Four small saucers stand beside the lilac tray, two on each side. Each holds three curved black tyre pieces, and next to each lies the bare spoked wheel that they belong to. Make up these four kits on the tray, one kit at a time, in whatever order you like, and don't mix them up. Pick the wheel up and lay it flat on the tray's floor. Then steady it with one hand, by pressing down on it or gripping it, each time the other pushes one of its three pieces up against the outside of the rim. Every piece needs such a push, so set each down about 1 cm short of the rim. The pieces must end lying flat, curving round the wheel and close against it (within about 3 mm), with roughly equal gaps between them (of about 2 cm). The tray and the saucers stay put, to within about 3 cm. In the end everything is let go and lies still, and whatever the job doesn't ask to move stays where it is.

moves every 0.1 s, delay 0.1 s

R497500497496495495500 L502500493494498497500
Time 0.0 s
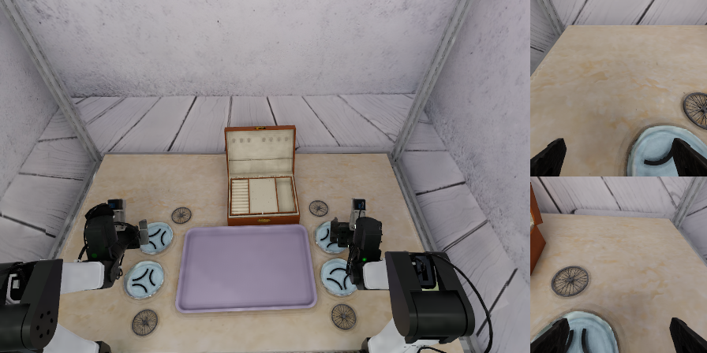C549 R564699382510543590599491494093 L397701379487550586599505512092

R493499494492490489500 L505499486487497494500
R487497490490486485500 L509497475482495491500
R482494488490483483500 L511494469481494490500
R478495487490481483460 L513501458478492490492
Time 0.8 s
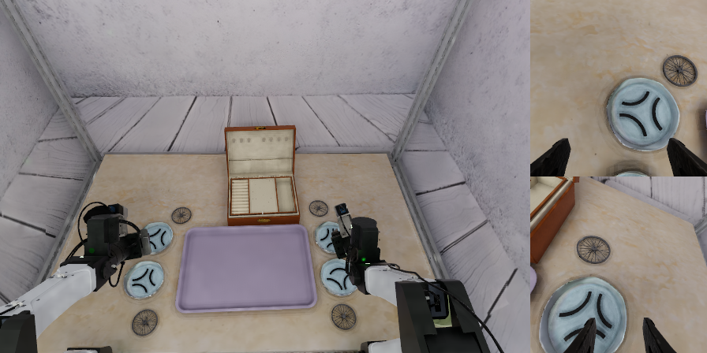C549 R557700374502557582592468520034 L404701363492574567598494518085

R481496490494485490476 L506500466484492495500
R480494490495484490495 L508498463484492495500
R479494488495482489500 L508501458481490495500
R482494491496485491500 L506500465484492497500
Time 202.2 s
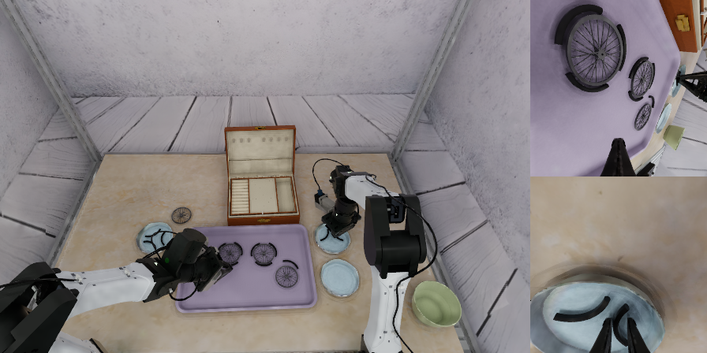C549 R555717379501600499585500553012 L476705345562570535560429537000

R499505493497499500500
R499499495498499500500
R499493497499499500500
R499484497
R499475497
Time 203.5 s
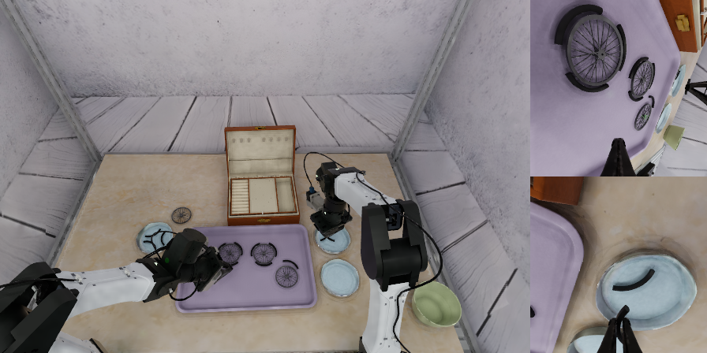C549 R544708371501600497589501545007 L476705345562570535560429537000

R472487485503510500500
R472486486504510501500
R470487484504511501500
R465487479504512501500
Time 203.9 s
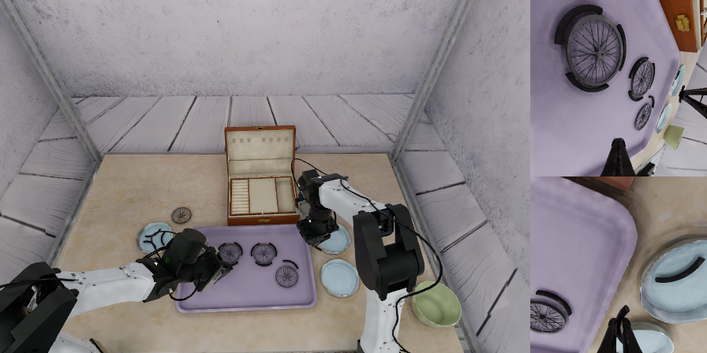C549 R534708365502600495593500538007 L476705345562570535560429537000

R470486485505509501500
R470486486505510501500
R469487485505511501500
R464488481505512501500
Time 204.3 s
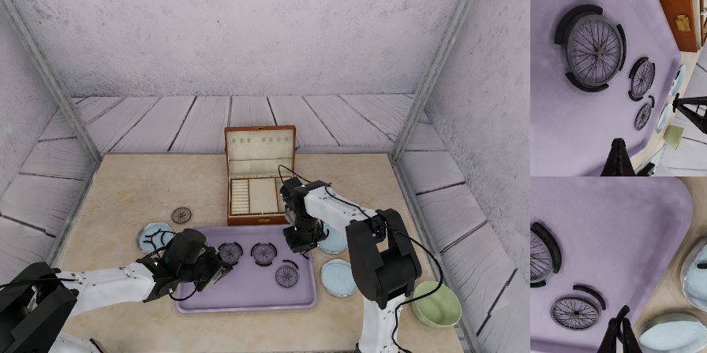C549 R524708358502600495595499532007 L476705345562570535560429537000

R471488485504509501500
R472488486504511502500
R471489485504512502500
R468489483505512502500
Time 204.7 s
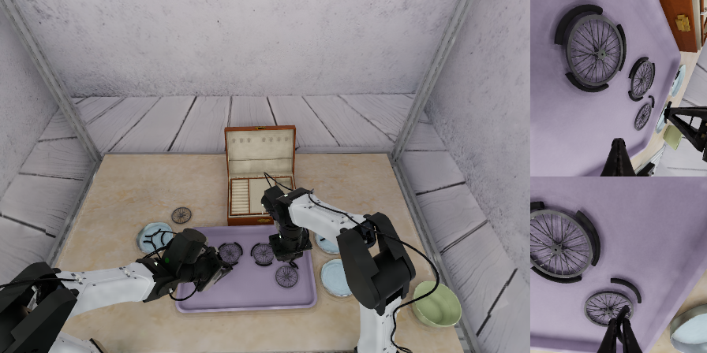C549 R515708352503600495597498525007 L476705345562570535560429537000

R470490484505509502500
R477495488504510502500
R483498493504511502500
R486501494504510501500
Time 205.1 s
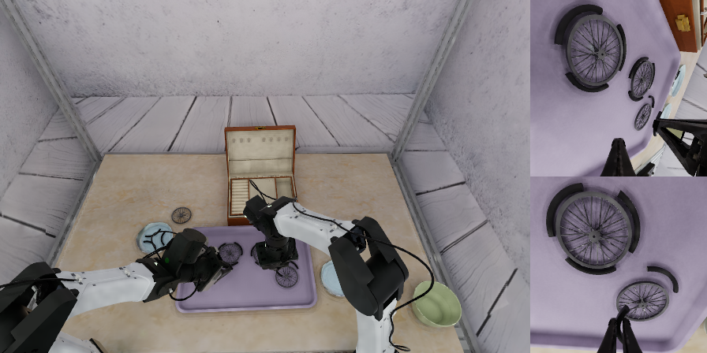C549 R506708346503600496598498518007 L476705345562570535560429537000

R487502495503508501500
R488503495503507501500
R492501498502505501500
R495504499502505500500
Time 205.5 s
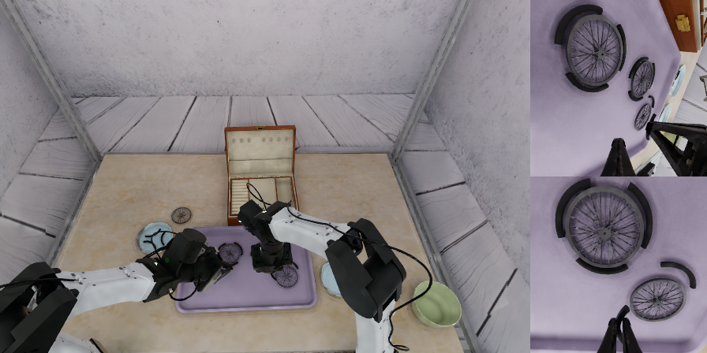C549 R503709345501600498599499512007 L476705345562570535560429537000

R497505500502506500500
R497507499502506500500
R498508499501507500500
R497506500501506500500
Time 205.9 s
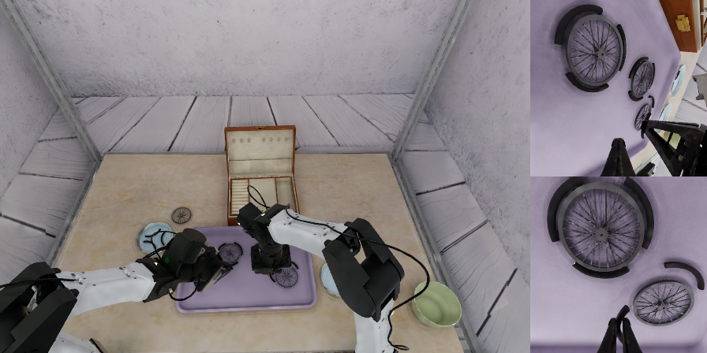C549 R503712345501600498600499507007 L476705345562570535560429537000

R497503500502504500500
R497500500502503501500
R498499499
R498498499
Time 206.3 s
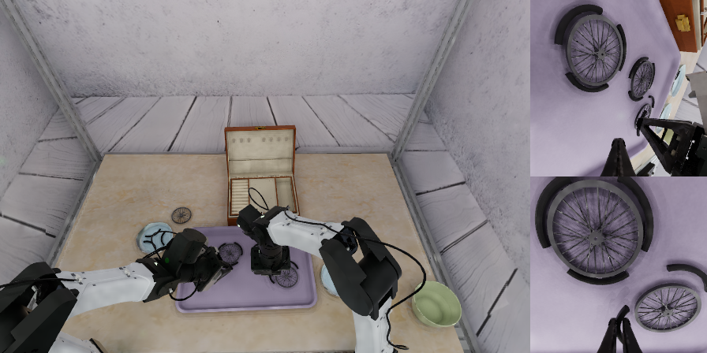C549 R502714345501600498600499503007 L476705345562570535560429537000

R498497500
R498496500
R498496500
R499496501
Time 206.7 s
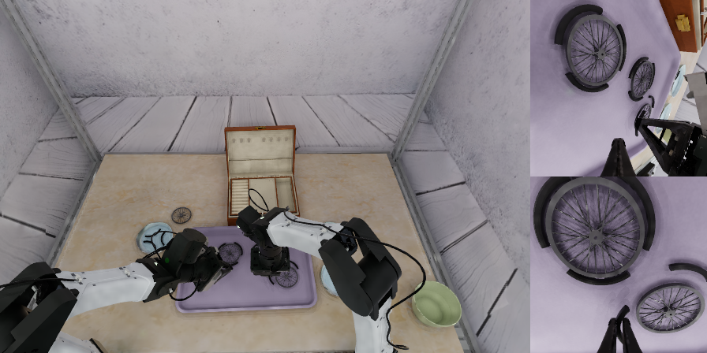C549 R502714344501600498600499502007 L476705345562570535560429537000

R500496501
R500496501
R500496501
R500497501
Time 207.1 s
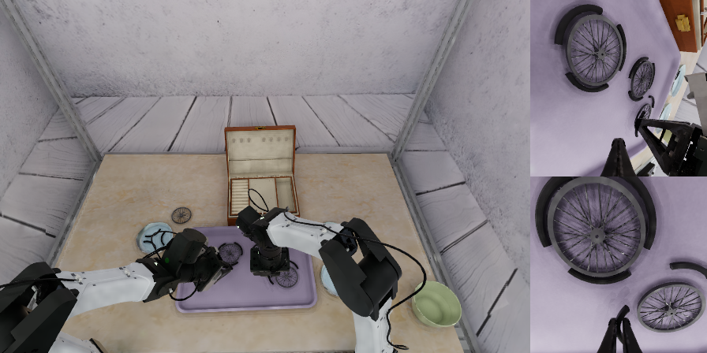C549 R502714344501600498600499502007 L476705345562570535560429537000

hold
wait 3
R502505501500498499500
R504509501500497499500
R503511501500497499500
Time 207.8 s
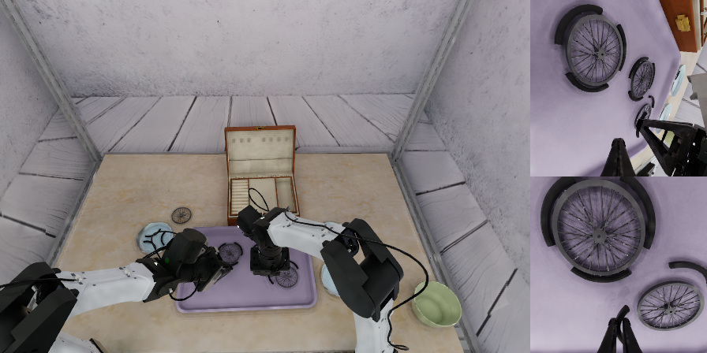C549 R502713344500600499600500502007 L476705345562570535560429537000

R503512502
R501509503
R501508503
R502507502
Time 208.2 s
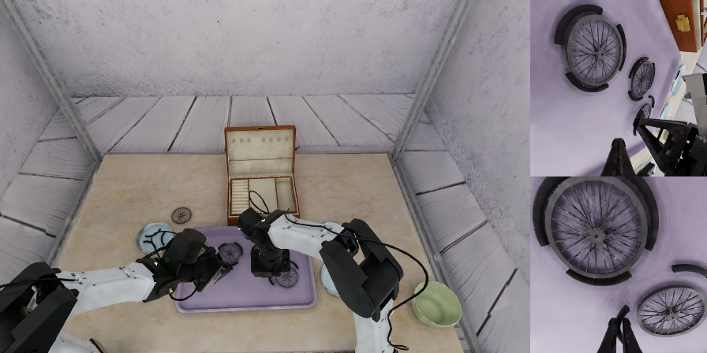C549 R502715344500600499600500503007 L476705345562570535560429537000

R503507501
R503508501
R503507501
R502507500
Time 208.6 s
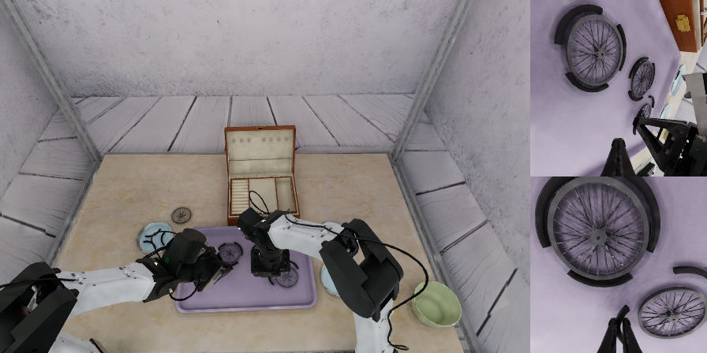C549 R502715344500600500600500504007 L476705345562570535560429537000

R502507500
R501506500499500499506
R501505500499500499506
R499492502501500501505
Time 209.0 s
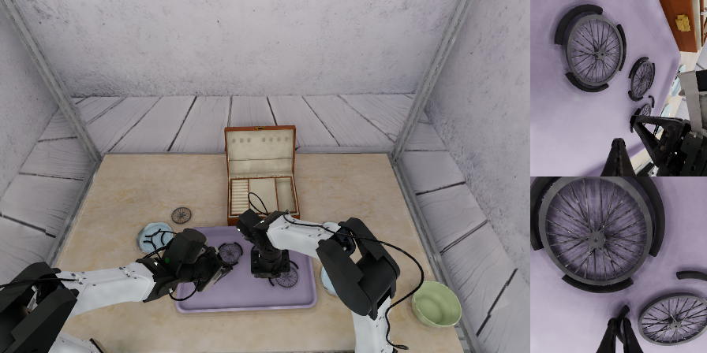C549 R502717344501600499600499505010 L476705345562570535560429537000

R496481504503500502500
R498477502501500501500
R500475500500501500500
R503469503501505501500
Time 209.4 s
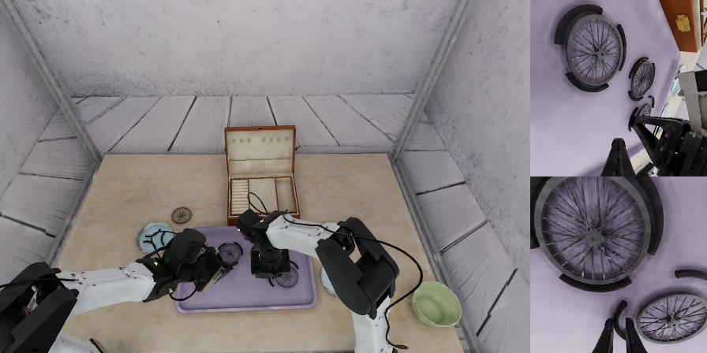C549 R502716344502600498600498505013 L476705345562570535560429537000

R507465505501510501500
R518466514502514501500
R527468523502516502500
R526475520502513501500
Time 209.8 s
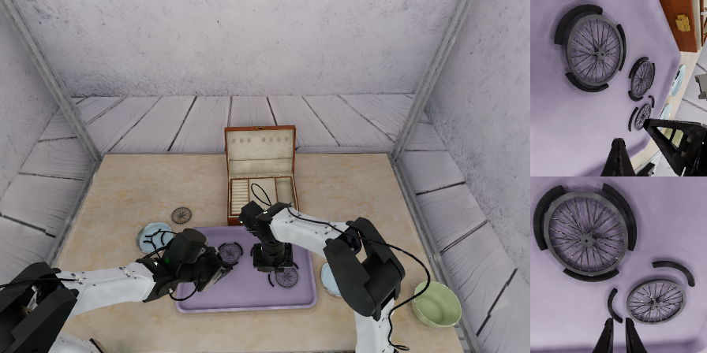C549 R506710346502600498600498498013 L476705345562570535560429537000

R528481521501512501512
R528484522502510501512
R528485524502510502506
R531486527502510502500
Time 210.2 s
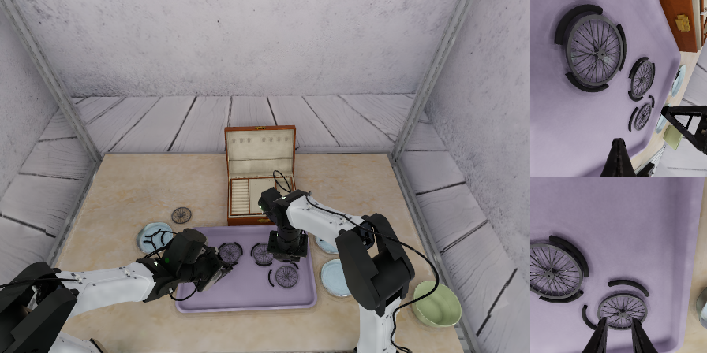C549 R516708353503600497599497484024 L476705345562570535560429537000

R531487527502510502500
R528489525502508502500
R529493525501508501500
R531495525500509501500
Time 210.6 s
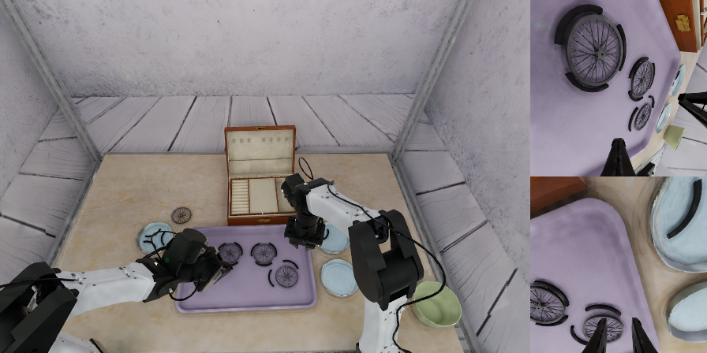C549 R527705362501600499596498472024 L476705345562570535560429537000

R530496524499509501500
R531496525499509501500
R529497524500508501500
R527497522500507501500
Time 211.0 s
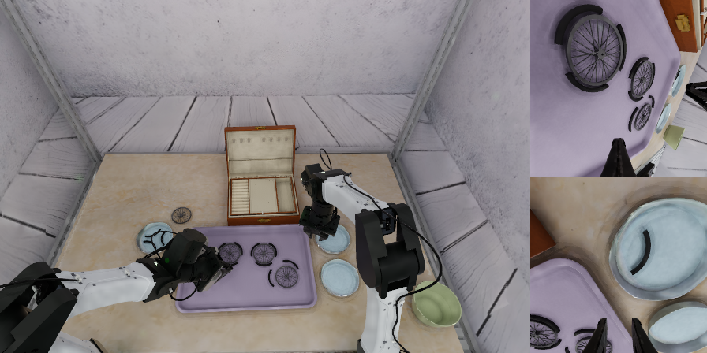C549 R538706371501600499593498462024 L476705345562570535560429537000

R519497515500505501500
R513501512500506501500
R509504509500506501500
R508507509500506501500
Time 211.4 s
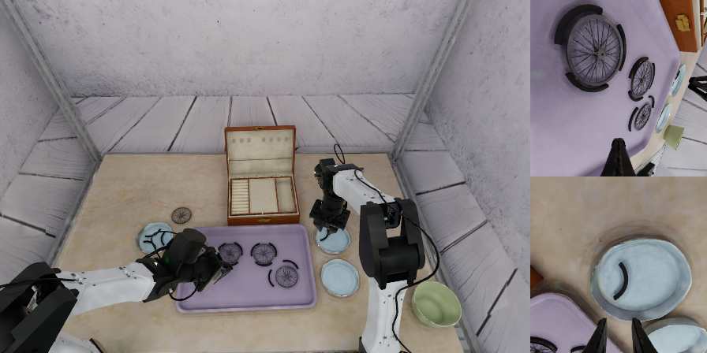C549 R545707375501600498590498456024 L476705345562570535560429537000

R508506511501507501500
R507503512502507501500
R504499511502506501500
R501500510503507501500
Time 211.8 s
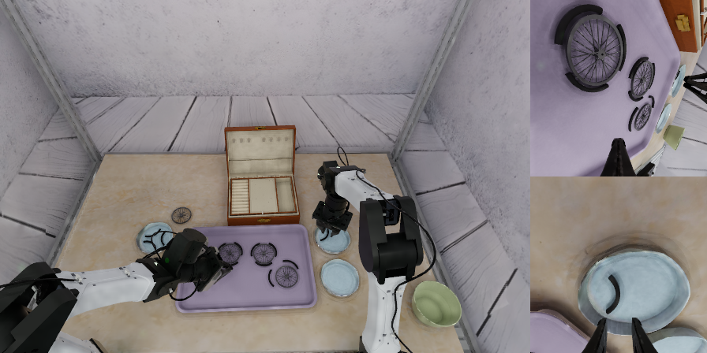C549 R547711376502600496588497453024 L476705345562570535560429537000

R500501508502508501500
R499504507502509501500
R500507505501510501500
R500505504501509501500
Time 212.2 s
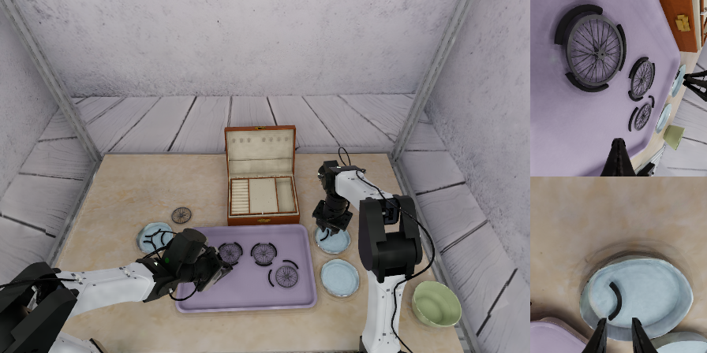C549 R548712378502600498586497448024 L476705345562570535560429537000

R500503502501507501500
R500502501500505501500
R500502500500504501500
R500501500500503501500
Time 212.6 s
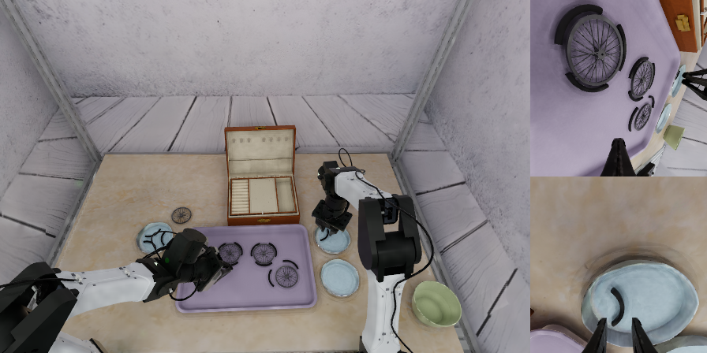C549 R548712378501600499583498445024 L476705345562570535560429537000

R500501500500503501500
hold
hold
hold
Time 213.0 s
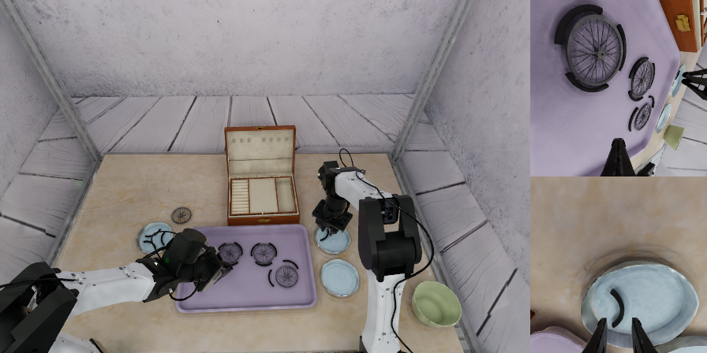C549 R548713379501600499582498443024 L476705345562570535560429537000

hold
hold
hold
hold
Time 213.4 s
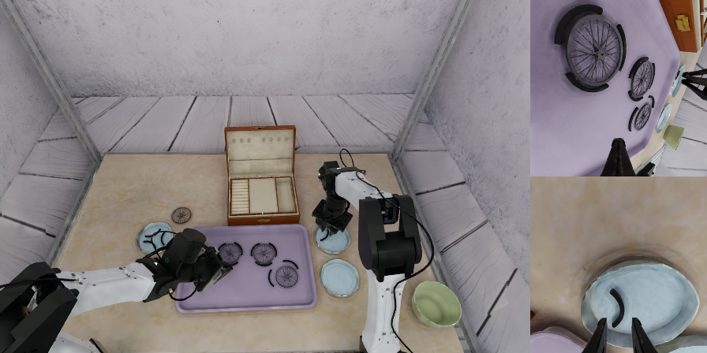C549 R548713379501600499582499442024 L476705345562570535560429537000

hold
R501504499
R502508499500501501500
R502511499
R501511501
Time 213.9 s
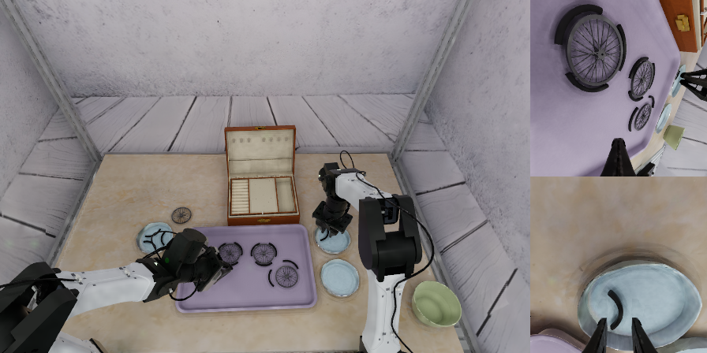C549 R548714378500600498582499442024 L476705345562570535560429537000

R500511501
R499511501500500500500
R500510501
R500509500499500500500
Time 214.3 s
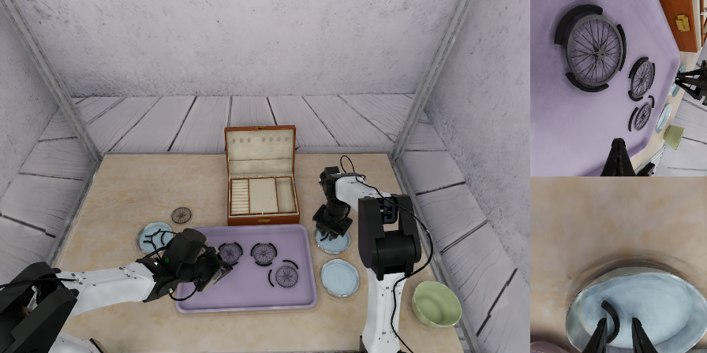C549 R548717377500600497581499442024 L476705345562570535560429537000

R500509499
R500509499
R500509499
R500510499
R500509499
R500509499
R500509499498500499483
R500509499498500499483
R501508498498500499492
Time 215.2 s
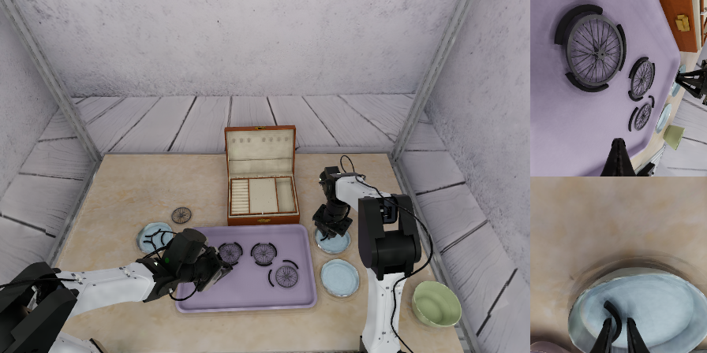C549 R548717378499600498581499442011 L476705345562570535560429537000

R501506497
R501499499499500499500
R500493501500500499500
R500485502
R500476502
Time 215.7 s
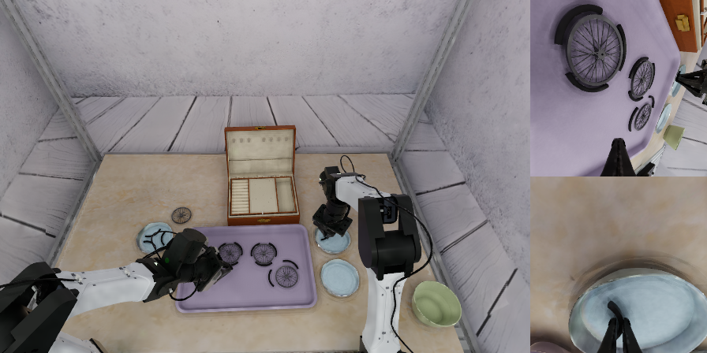C549 R548717378499600498581499441007 L476705345562570535560429537000

R498468498501503499500
R495463495501506499500
R487464482502508499500
R480462474503509499500
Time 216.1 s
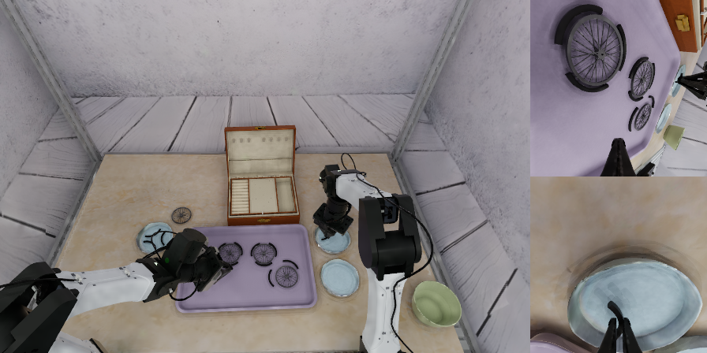C549 R548714376500600495579497438007 L476705345562570535560429537000

R477466472504507500500
R476475468503508499500
R477483466503508499500
R476486463503509499500
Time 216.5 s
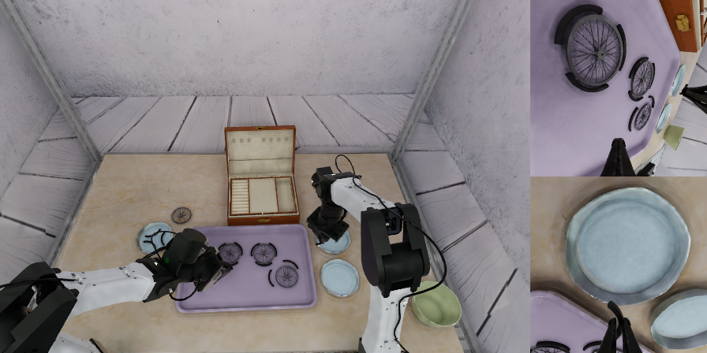C549 R541708366500600495574497433007 L476705345562570535560429537000

R481485477504507500500
R481484481506508500500
R480486479506508500500
R477487469505508500500
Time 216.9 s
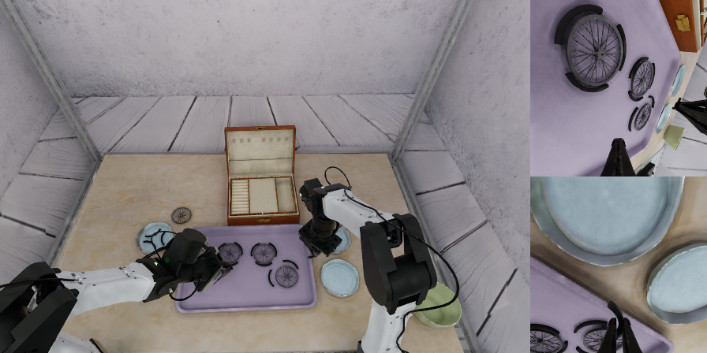C549 R535708356501600494570496429007 L476705345562570535560429537000

R481486478505506500500
R481487480505508501500
R480489477505509501500
R479491471504509500500
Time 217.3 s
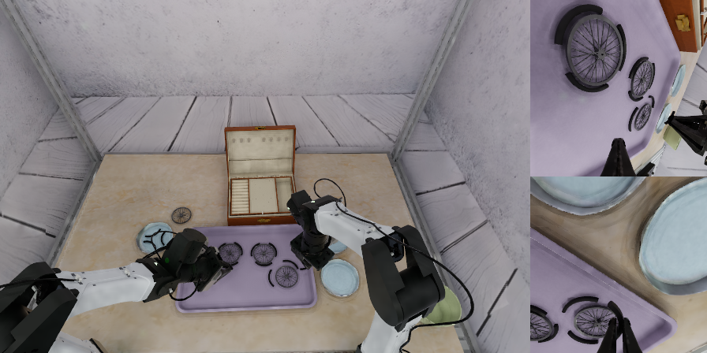C549 R529708346501600495566496425007 L476705345562570535560429537000

R481489476504507500500
R486494485505508501500
R490499489504508501500
R491502489504507501500
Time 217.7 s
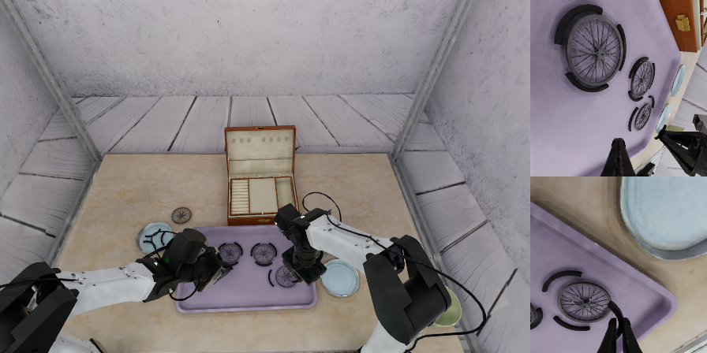C549 R524708338501600495561495421007 L476705345562570535560429537000

R490500492504506501500
R491498495505505501500
R493494499505503502500
R495495501505503501500
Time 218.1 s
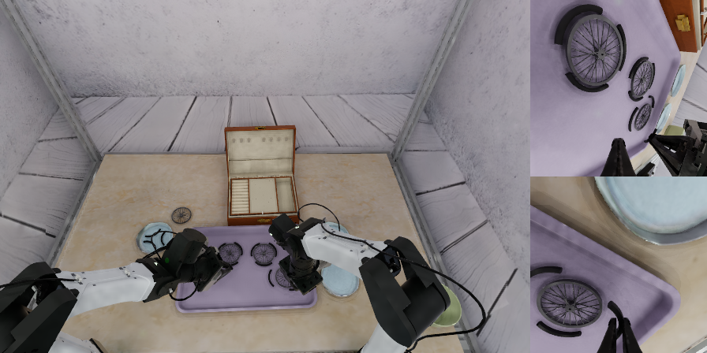C549 R522712334502600495557495418007 L476705345562570535560429537000

R497496503504504501500
R497498502504504501500
R498500502504504501500
R499501501503504500500
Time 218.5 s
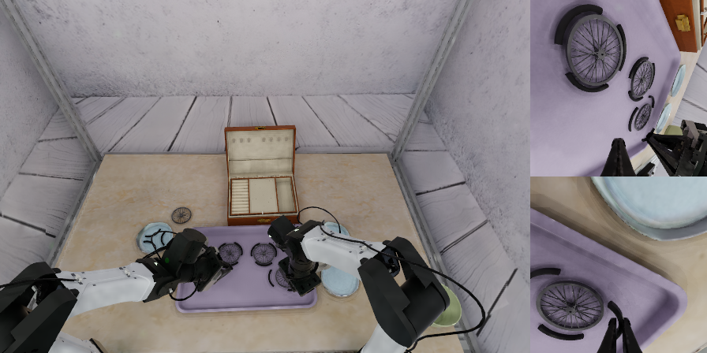C549 R521713334501600496553496415007 L476705345562570535560429537000

R498498502503502500500
R498496502
R499496501
R499496500
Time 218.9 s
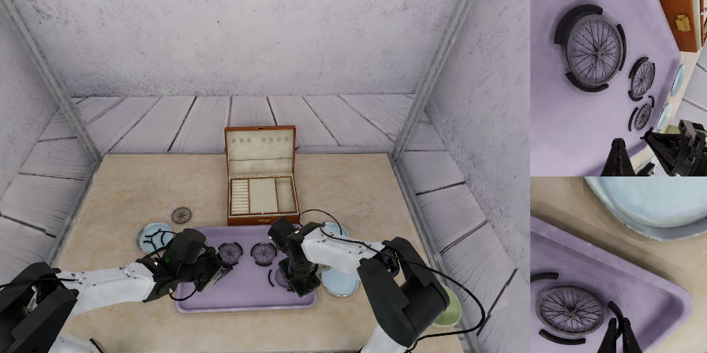C549 R521714334500600497550498414007 L476705345562570535560429537000

R500496500
R500495500
R501496500
R501496500
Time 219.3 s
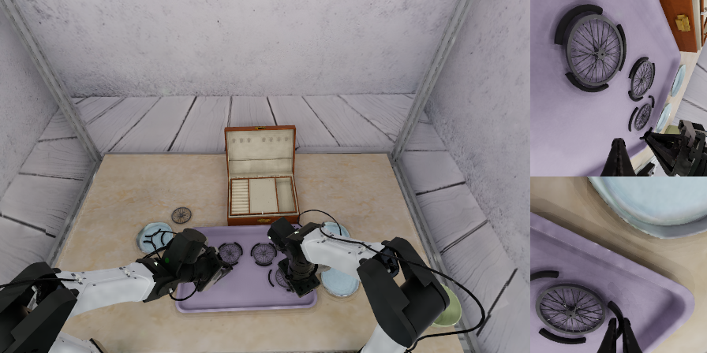C549 R520714334500600498551498414007 L476705345562570535560429537000

R501496501
R501496500
R501496500
R501497501
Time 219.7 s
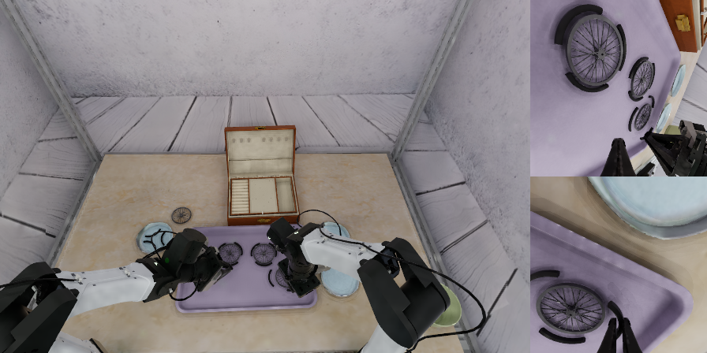C549 R521714334501600498551498414007 L476705345562570535560429537000

hold
hold
hold
R502500502500493501500 L500499500
R504500503500486501500
